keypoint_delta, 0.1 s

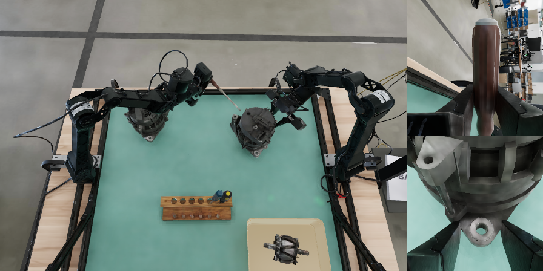R 247 962 494, -62 67 -40, -53 0 85, 34. L 10 870 634, 66 34 67, 35 -93 13, 18. Camera 1026, -1 91 42, 100 1 0

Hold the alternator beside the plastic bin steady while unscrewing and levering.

R500500500481500529518500471 L498508499494518498507484501
